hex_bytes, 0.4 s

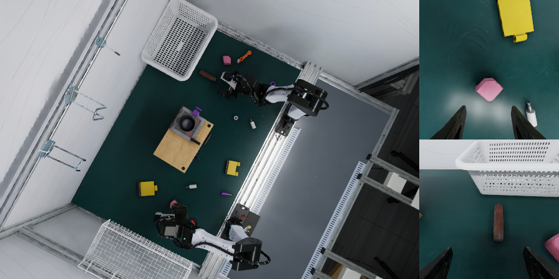R 61 1311 338, -83 46 30, 37 7 92, 92. L -162 1302 -284, -34 91 23, 16 -19 97, 59. Camera 1378, 0 100 4, 100 0 0

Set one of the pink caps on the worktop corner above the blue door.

8008008008008008000008948BF853A667B230E588
